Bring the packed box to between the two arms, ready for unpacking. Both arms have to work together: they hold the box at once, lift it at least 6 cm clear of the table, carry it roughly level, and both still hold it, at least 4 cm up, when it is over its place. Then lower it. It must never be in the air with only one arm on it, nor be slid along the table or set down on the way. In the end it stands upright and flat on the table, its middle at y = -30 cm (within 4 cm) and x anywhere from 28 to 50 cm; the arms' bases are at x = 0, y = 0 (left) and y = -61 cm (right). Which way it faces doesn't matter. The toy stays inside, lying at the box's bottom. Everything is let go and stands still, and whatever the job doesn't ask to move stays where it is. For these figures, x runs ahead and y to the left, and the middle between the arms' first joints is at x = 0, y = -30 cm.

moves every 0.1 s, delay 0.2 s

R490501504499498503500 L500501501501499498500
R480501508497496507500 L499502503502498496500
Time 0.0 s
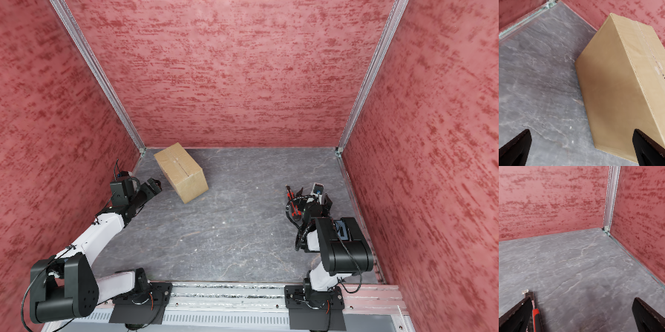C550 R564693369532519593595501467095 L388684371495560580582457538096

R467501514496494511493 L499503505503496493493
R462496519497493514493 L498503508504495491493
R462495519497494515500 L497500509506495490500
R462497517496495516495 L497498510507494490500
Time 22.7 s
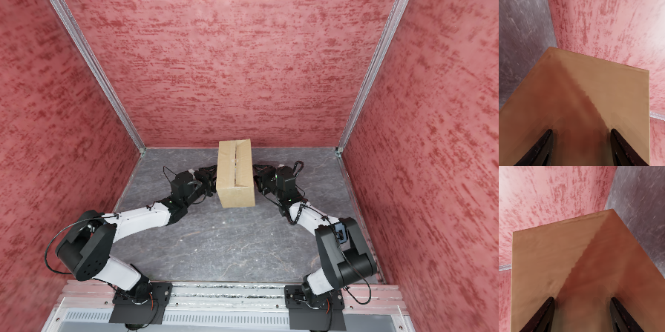C550 R498669380440525576506596473053 L462667380552522582499404527055

R462502493498490502500 L510504477498517502500
R471511493498491501500 L516511478499516502500
R477516493498492501500 L518516480499515501500
R479523493500492502500 L521524481500515501500
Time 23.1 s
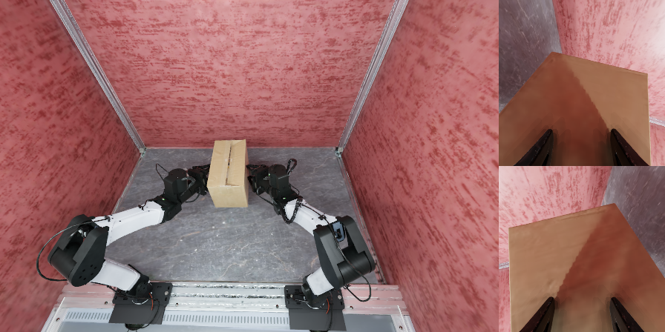C550 R492669379439528574507595470053 L456668381551527582500405531055

R479531492500492502500 L522531483501515500500
R478540491501492502500 L521540484501515500500
R478541492502492503500 L521540484503514499500
R478524493504492504500 L521522485505514497500
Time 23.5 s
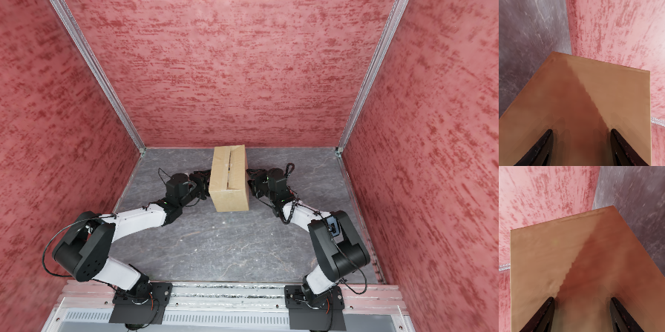C550 R492678379440532573508594466053 L456678380551531580503406535055

R478517494505492505500 L521514486506513496500
R478514494506492505500 L521510487507513496500
R478517493505492504500 L520513486505513497500
R478520490502491503500 L519517484503513498500
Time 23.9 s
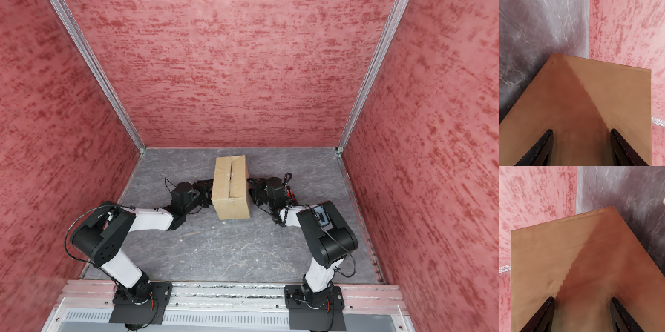C550 R492691379441534573509593464053 L456691379552534579504407537055

R483515492501493503500 L515512485502511499500
R486516492500494502500 L510515486500509501500
R486515492499494501500 L509515485498509502500
R491514494498496500500 L505514487498506503500
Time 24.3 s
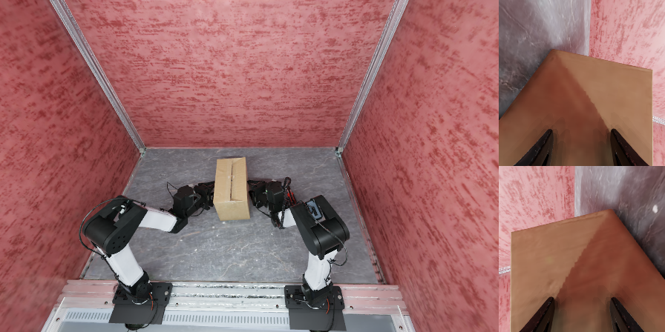C550 R492696380441532574508594466053 L456695380552530580503406534055

R494513495498497500500 L502514489497504503500
R496512497498498499500 L499513491497503503500
R496512497 L499513491497503503500
R499511499498499499500 L497513493498502504500
R501511500498500499500 L494512494498500504500
R503510501498502499500 L492511496498499504500
R506509503498503499500 L490511497498498504500
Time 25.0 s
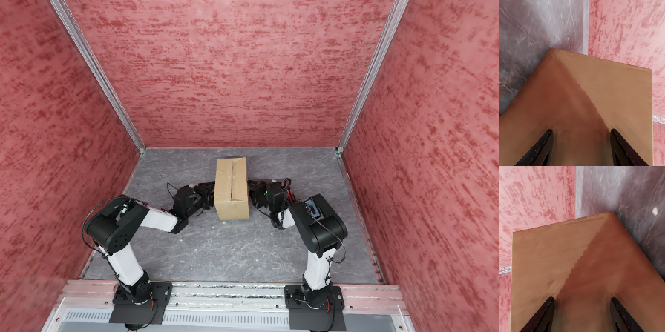C550 R493696380441531575507594467053 L456695380553529580503406533055

R506509503498503499500 L490511497497497504500
R505509502498502499500 L491511496497498504500
R503509502 L492511496497498504500
R503509502 L492511496497498504500
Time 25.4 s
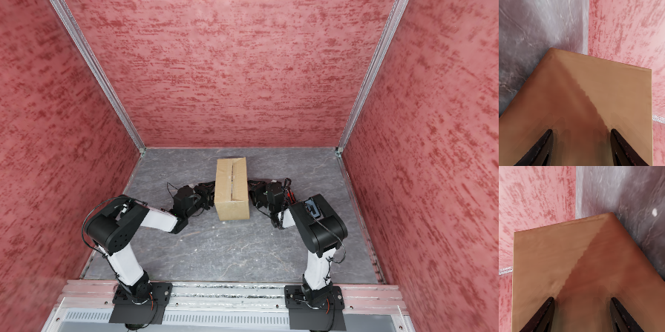C550 R493696380442531575507594467053 L456695380552529580503406533055

R503509501 L493511496497499504500
R503509501 L492511496497499504500
R503509501 L493510495497499503500
R503509501 L494508496498499502500
R503507501 L496503498
R502504501 L497499500
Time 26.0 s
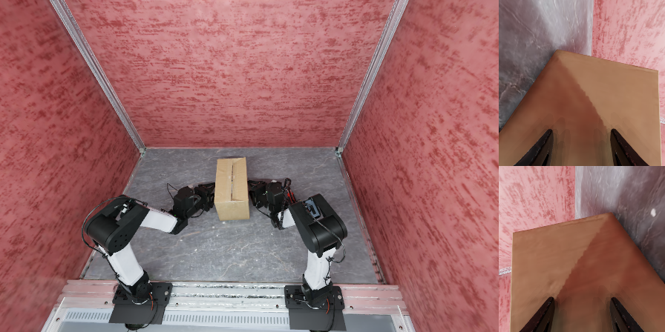C550 R493697380442532575508594466053 L455698379551532579505406535055

L498497501
L499497501
L499497501
L500497501
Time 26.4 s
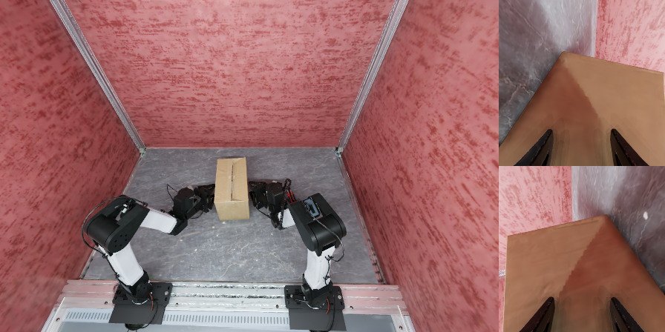C550 R493698380442533575508593465053 L455699379551534579506407536055

L500497501
L500497500
L500497500
L501497500
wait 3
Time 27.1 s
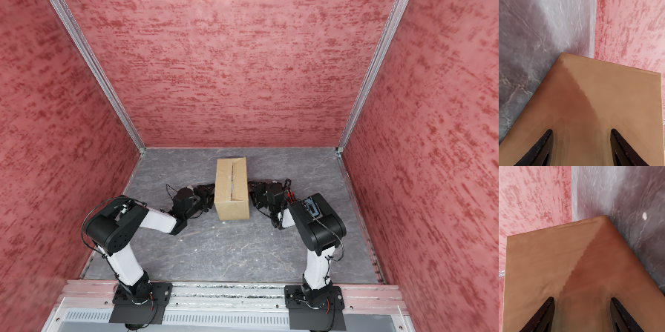C550 R493699380443533575508593465053 L454698379551533580506407535055

R509495500500500500512 L492494500500500500512
R517492500500499500512 L484490499500500500512
R517491500500499500507 L484491499500500500506
R520480497501498500531 L480488497499502500530
R522470496502496500531 L477487494498503501530
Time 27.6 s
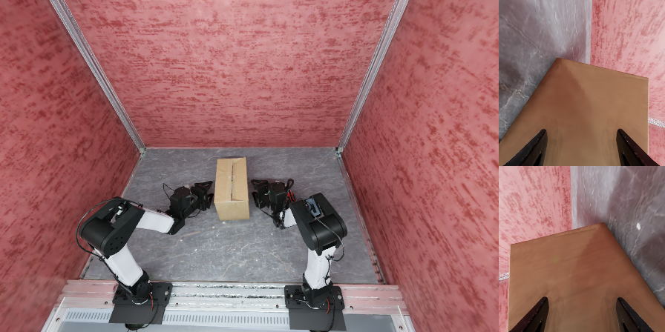C550 R498699382445534576507593464065 L451695380549531582504406534066

R517473495502496500516 L482492494497503501516
R507483494501496499500 L493498495497504501500
R495496492499494498500 L504510494495505502500
R492499492499494498500 L505514495495504502500
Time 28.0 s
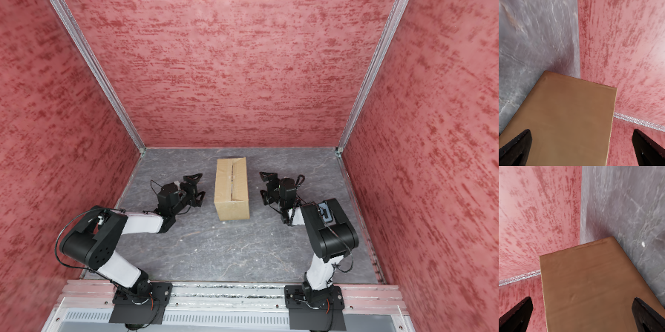C550 R506692383446531578504594466095 L442687380548528583502405531096

R493497493500495499500 L504510497496503501500
R494495494501496499500 L504508497497503501500
R495494496501497499500 L503508498498502501500
R496494497 L502506499
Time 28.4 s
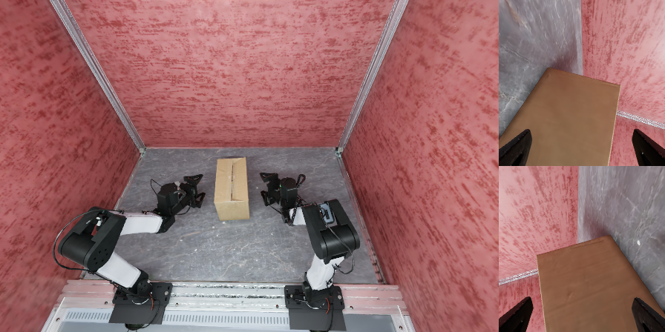C550 R506693382445533577506593464095 L443689379549531581504406533096

R497496498 L501505500
R498498499 L501504500
L501503500
hold
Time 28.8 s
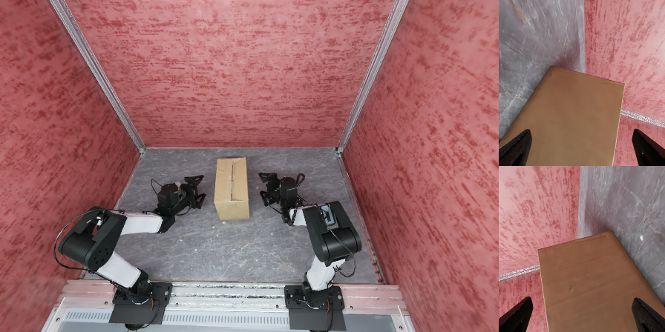C550 R505692381443533575507593465095 L443690379550532580505406534096

hold
hold
hold
hold
